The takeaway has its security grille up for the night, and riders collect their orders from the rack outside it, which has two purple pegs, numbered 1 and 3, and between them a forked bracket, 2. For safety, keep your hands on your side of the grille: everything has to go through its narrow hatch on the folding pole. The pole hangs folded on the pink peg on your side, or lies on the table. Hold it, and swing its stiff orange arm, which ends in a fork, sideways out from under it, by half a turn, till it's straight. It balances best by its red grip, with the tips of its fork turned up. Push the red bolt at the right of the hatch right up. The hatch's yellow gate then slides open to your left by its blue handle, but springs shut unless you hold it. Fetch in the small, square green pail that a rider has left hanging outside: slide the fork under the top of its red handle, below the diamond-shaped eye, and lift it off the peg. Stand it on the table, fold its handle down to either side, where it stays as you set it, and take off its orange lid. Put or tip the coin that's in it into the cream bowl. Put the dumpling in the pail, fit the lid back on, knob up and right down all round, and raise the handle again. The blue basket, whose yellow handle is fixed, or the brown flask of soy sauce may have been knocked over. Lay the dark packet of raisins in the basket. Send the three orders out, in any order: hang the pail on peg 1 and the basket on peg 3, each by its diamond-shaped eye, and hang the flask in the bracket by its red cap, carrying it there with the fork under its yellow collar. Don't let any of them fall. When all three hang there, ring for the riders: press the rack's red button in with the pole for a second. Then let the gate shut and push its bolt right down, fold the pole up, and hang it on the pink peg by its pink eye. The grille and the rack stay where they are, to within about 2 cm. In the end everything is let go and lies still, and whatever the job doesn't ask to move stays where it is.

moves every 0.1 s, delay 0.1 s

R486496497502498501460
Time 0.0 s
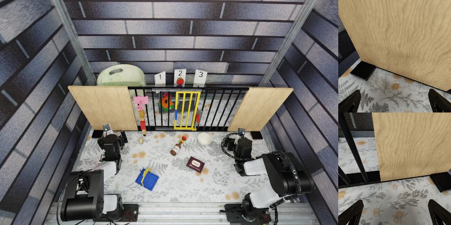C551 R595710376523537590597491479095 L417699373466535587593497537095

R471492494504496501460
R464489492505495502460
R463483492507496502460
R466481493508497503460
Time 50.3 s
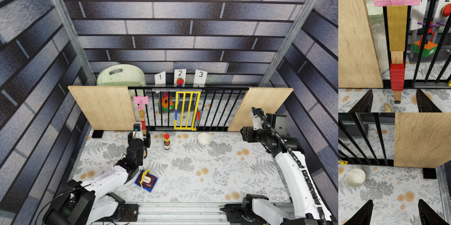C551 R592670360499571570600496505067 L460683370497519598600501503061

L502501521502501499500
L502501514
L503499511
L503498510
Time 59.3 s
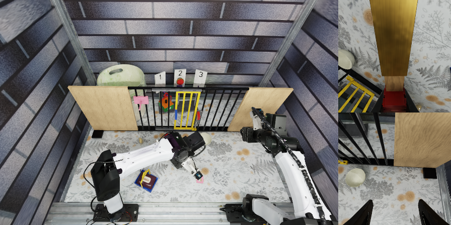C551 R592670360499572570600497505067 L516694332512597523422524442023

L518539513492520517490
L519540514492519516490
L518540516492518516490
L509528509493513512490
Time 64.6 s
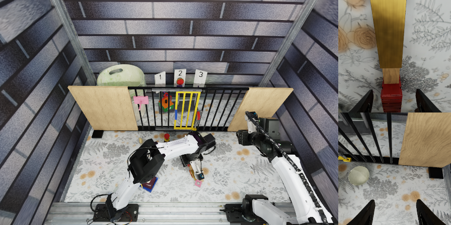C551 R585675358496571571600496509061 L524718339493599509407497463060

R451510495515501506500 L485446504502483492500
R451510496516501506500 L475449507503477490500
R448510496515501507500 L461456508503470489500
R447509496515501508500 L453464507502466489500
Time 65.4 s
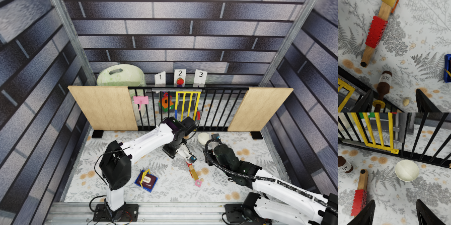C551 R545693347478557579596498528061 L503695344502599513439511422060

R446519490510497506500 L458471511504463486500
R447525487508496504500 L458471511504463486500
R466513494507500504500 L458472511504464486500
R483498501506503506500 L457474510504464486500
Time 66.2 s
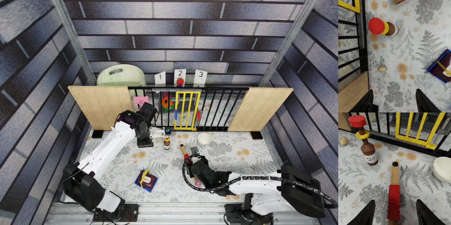C551 R524706340470551581593496537061 L471679352511596527515525404060

R501493503502503503500 L456474510504467488500
R500494502501502502500 L456471512506468488500
R500497501 L472475510506478491500
R500498501 L489479507506489494500
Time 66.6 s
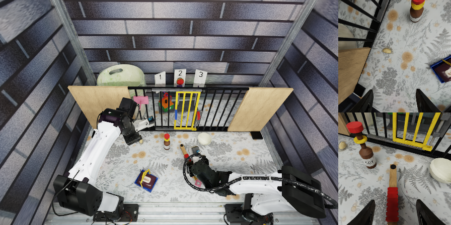C551 R525704341471549582594497535061 L453673355509594533553523419060

L502485503505497497500
L504487503504499498500
L504487503505500498500
L504487504505500498500
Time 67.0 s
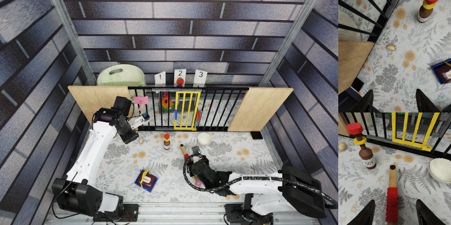C551 R525704341471549582594498534061 L453673355509594533556523420060

L503489504505500499500
L503492503504501499500
L502495503
L501498503
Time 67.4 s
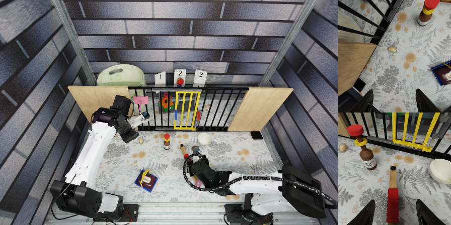C551 R525703341471549582594498534061 L453670355511593536556524421060

L501499503
L500499502
hold
hold
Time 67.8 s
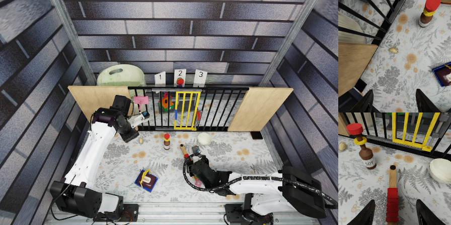C551 R525704341471549582594498534061 L454670356511592537557525421060

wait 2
R495505504501499502500
R490510508502499504500
R488519510502499503500
R491526510
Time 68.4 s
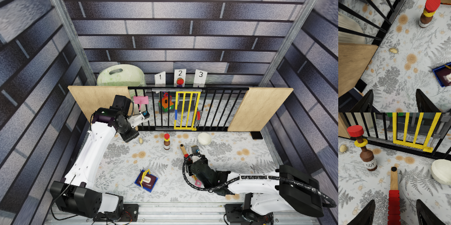C551 R523705342471548583594499534061 L454669356511592537556525421060

R495521506
R497518505501498500500
R498516504
R499518504
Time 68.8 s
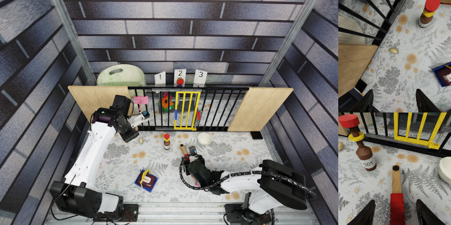C551 R521710345471547583594500534061 L454669356511592537556525421060

R501516502
R501515501499498498500
R502515501
R502517501
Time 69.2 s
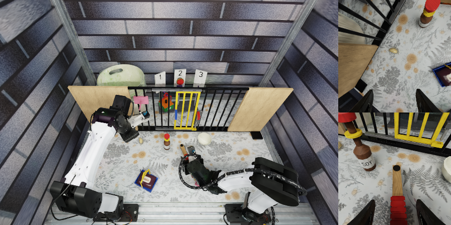C551 R521713346470547583594500534061 L454669356511592537556525421060

R502517502
R501517501
R502513500
R502511499
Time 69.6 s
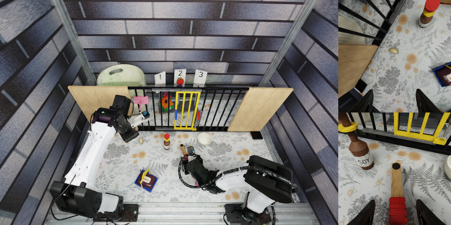C551 R520716347471547583594499534061 L454669356511592537556525421060

R503508499
R503509498499499498460
R504510498499499497460
R504510497499499497460
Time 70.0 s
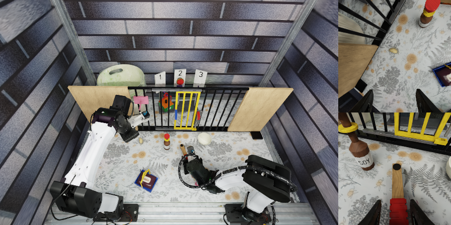C551 R520716348470547583594500534033 L454669356511592537556525421060

R504510497499499497477
R504510497498499498478
R504510497498500498478
R503509497498500498478
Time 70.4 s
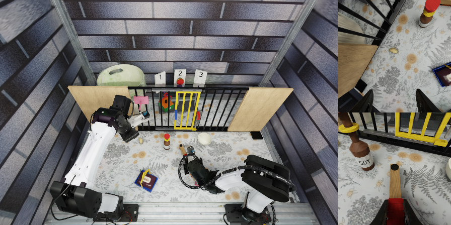C551 R520716348470546584594499534023 L454669356511592537556525421060

R503509497497500497490
R503509497497500497490
R503509497497499497490
R503509496497499497490
R503509497497500497490
R504509497497500497490
R504509497497500497490
R504509497497500497490
R506502494495500495490 L514496494514504502460
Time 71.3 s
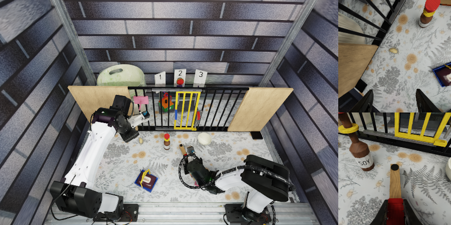C551 R520716348470545584594499534023 L454669356511592537556525421060

R508495492493499493490 L528491489528509503460
R505483490491498498490 L538491476536513504460
R501473489490496503490 L538486473539512503479
R496463488488496514490 L539486477539511501492
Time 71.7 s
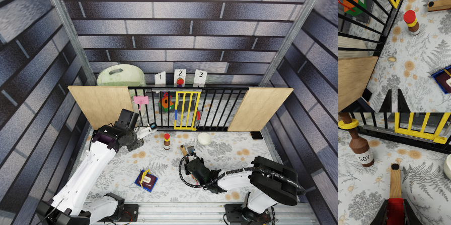C551 R522715346470552580593498536023 L464669347517582554541544420005

R491454488486495524490 L540489479537510501500
R489445489485496533490 L542489478537511499500
R487439489485496538490 L544485477538511497500
R486436488484496541490 L546482474538512494500
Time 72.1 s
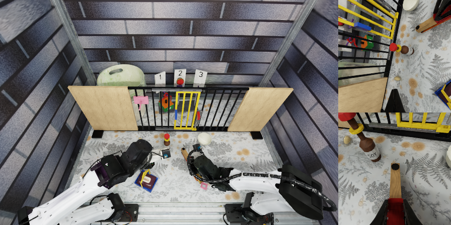C551 R524708341459559569591519537023 L481669333534560572519570432000

R486436486484495542490 L548478472538512493500
R487435485484495543490 L547476469537512492500
R488433485484494543490 L547474467536513490500
R490432484484494543490 L544480466534513491500
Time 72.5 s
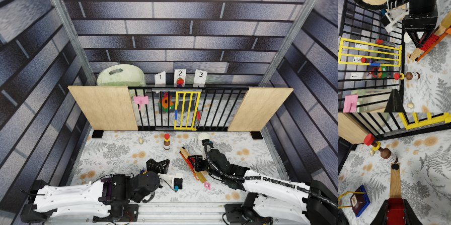C551 R523696337439554558578555530023 L500667318557533575506590456000

R492431484484493543490 L541486464533513492500
R494431483486493543490 L539497465531513497500
R496432484487494542490 L537505465529513500500
R497432484489494541490 L522498480520507497500
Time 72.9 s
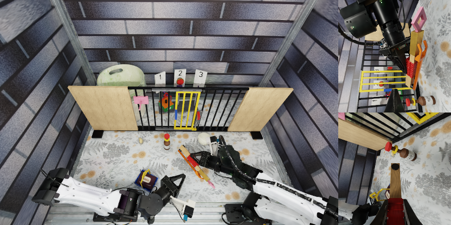C551 R524685334423542548554583514023 L515671304573514567494599486000

R498429486492494541490 L508488492511502493500
R499427486493494541490 L498479501504499489500
R500427484494494541490 L496484503501498491500
R498435487499495532490 L496492503500498495500
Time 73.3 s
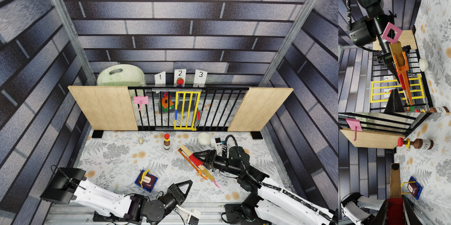C551 R525677331413526541527596496023 L521671300577505564494600500000

R498443490505496524490 L495497503500498497500
R499449494509497517490 L495499502500498498500
R500455496511498514490 L496500502
R501458497511499512490 L498501501
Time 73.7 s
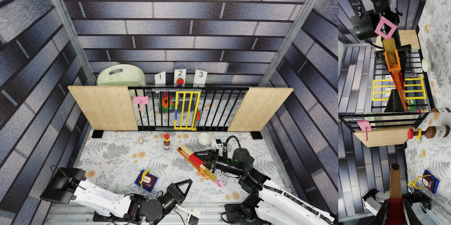C551 R524672328409516537512598488023 L520670300576502565497600500000

R501459498512500512490 L499501500
R501462498512500510490
R501469499510500508490 L500502500
R500478500507500505490
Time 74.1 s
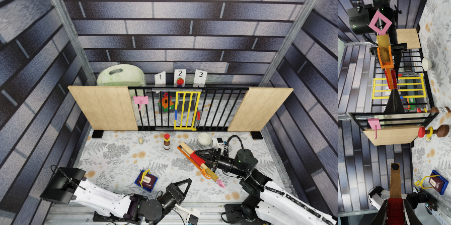C551 R525667328408508538506600493023 L519669301575502566498600500000

R499485501504500503490
R499490501503500502490
R500492501
R500496501
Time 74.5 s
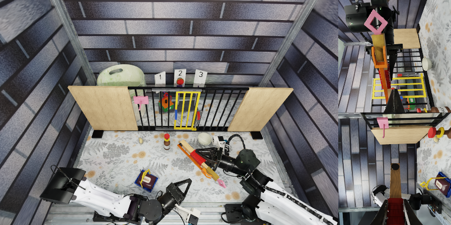C551 R525663328407503538502600498023 L519669301575502566498600500000

hold
hold
R500502501
R500502501
hold
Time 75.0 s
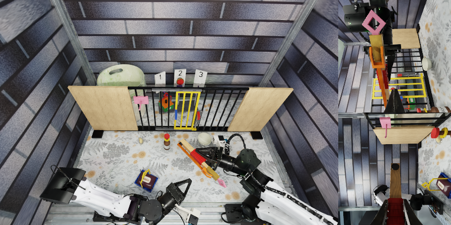C551 R525662328407502538502600499023 L519670301575502566497600500000

hold
hold
hold
L505496500499497499540
L510492500499495499540
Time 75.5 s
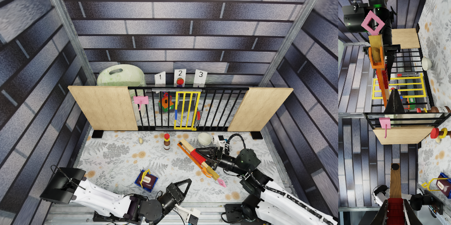C551 R525662328407502538502600498023 L519670301575502566497600500007

L517487498499493499540
L521480496498493497522
L521477496498493496514
L520480496498493497500
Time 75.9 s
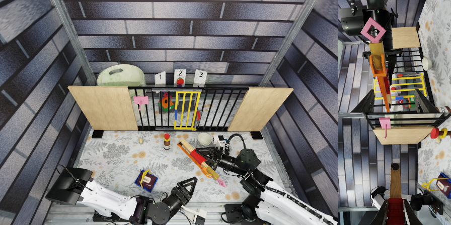C551 R525662328407502538502600498023 L524668300572503569496600500058

L521482496498495497500
L522482495499496497500
L520486500499497497500
L517490505499498498500
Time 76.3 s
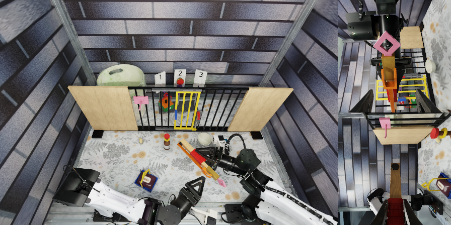C551 R525662328407502538502600498023 L531664299569502572498600499060

L515493510
L515493512
L513494509
L514494506
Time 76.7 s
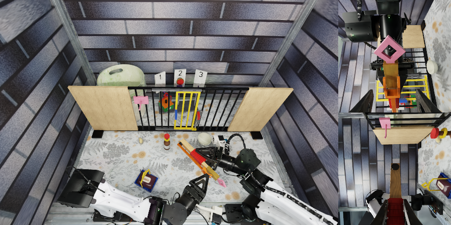C551 R525662328407502538502600498023 L534663301567503574498600499060

L513495506
L514494507499500498500
L512494505
L512493504
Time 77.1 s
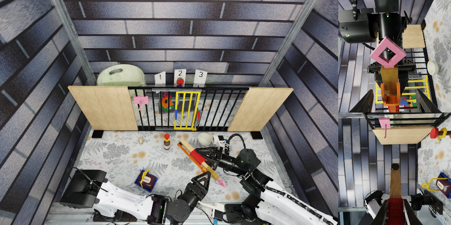C551 R525662328407503538502600498023 L536663303567503574497600498060

L511494505
L512494507
L512495506
L511494504
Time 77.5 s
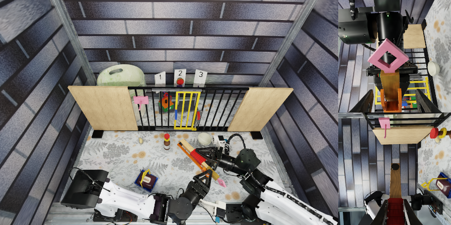C551 R525662328407503538502600498023 L537663305567503575497600498060

L509494502
L508493501
L507494501
L507494501
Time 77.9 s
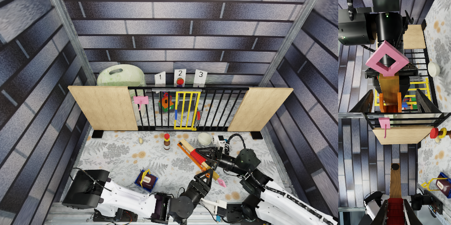C551 R525662328407503538502600498023 L538663306567503574497600498060

L507494501
L505495501
L503496500
L501498500
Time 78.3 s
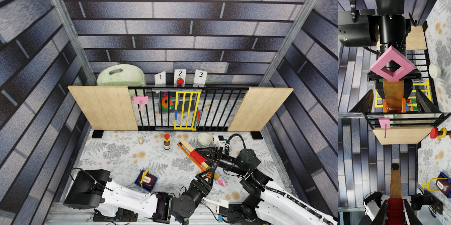C551 R525662328407503538502600498023 L539662306567503574498600498060

hold
hold
hold
L500500500500500500460
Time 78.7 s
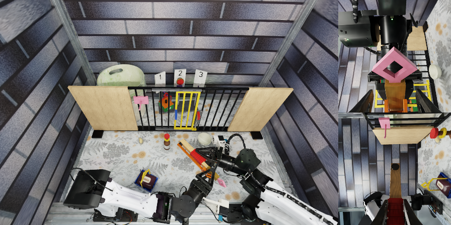C551 R525662328407503538502600498023 L540662306567503574499600498060

L500500500500500500460
L500500500500500500460
L500499500501500500476
L500499500501500500477
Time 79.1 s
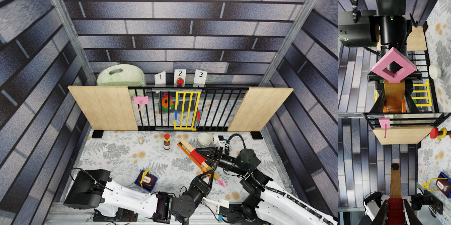C551 R525662328407503538502600498023 L540662306567503574499600497025

L500500500501500500477
hold
hold
hold
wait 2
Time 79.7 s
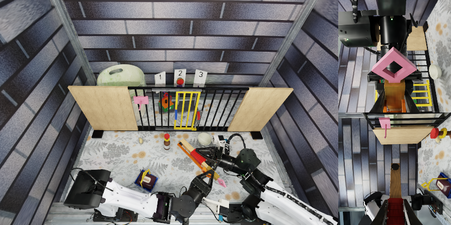C551 R525662328407503538502600498023 L540662306567502574499600498025

hold
hold
R500501500499501500516
R500501500499501500516
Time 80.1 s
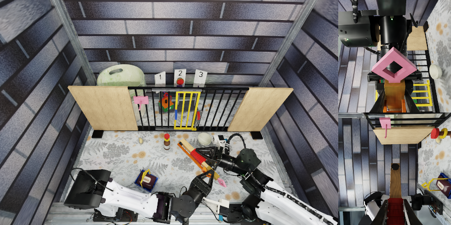C551 R525662328407502538502600499023 L540662306567502574499600498025

R500502500499500500514
R500504500 L498498500
R500505500 L498496500
R500504500 L498496500
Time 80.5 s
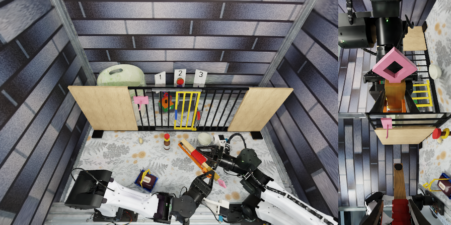C551 R525661328407501538501600499037 L540663306568503574497600499025

R497504498 L498496500
R495504496 L498496501
R496504496 L498496501
R496504496 L498496500
R496504497 L498496501
R496505497 L498496501
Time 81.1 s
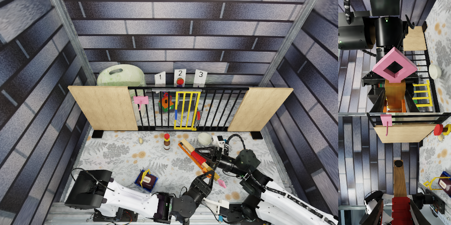C551 R523661326407501537501600499037 L540663306568503574497600499025

R498505500 L498497500
R500505501499502498500 L499498500
R501505501
R500505501
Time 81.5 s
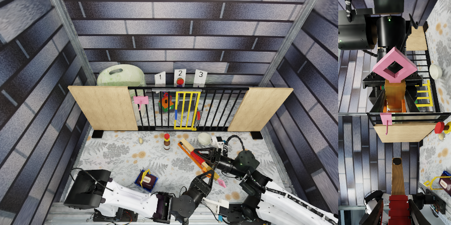C551 R522661325407501537501600499037 L540662306568502574498600499025

R500505501
R500506501
R500505500
R500504500
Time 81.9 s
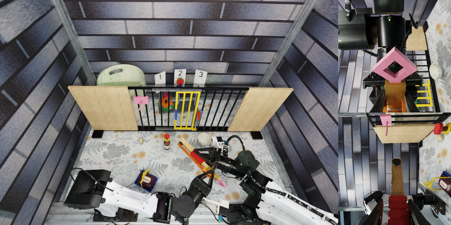C551 R522661326408502538502600498037 L540662306568502574498600498025

R500503500
hold
hold
hold
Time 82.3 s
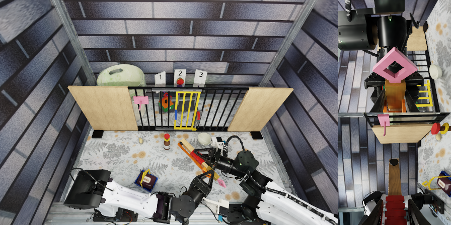C551 R522662326408503538503600498037 L540662306568502574499600498025

hold
R500499500501500500463
R500499500500500500463
R500500500500500500478
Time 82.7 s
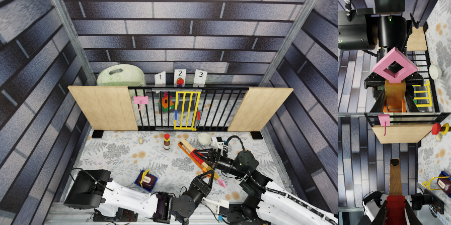C551 R522662326408503538503600498023 L540662306568502574499600498025

R500500500500500500478
R500500500500500500478
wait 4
L500500500500500500521
L500500500500500500521
L500500500500500500518
R500496500 L501504500
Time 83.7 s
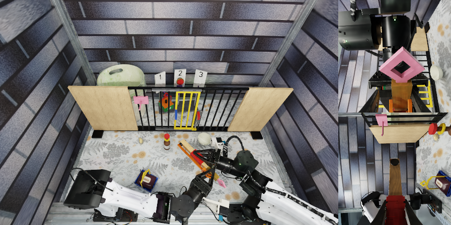C551 R522663326408505538505600497023 L540661306568501574501600498044

R500494500 L501505500
R500494500 L501505500
R500494500 L492505494500499503500
R500494500 L484505487500497503500
R500494500 L480505481500500502500
R500495500 L480505476500503502500
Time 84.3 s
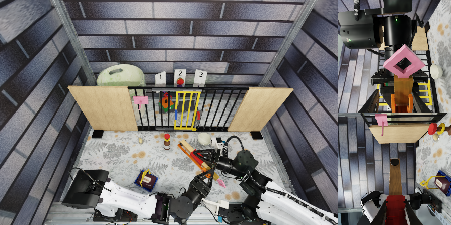C551 R522663326408505538504600497023 L538660304568501574501600498044

R500497500 L480512487501505502460
R500498500 L480519498502505504460
L480525507502505505477
L484522508502505504500
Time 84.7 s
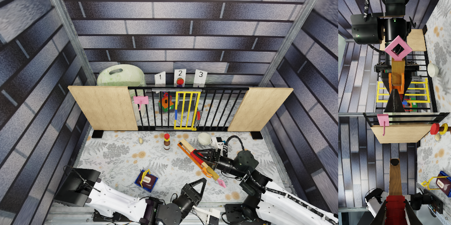C551 R522662326408504538503600498023 L531662299571501570501600498000

L488516508501505502500
L494511504501505501500
L496510503501505501500
L496510503501504501500
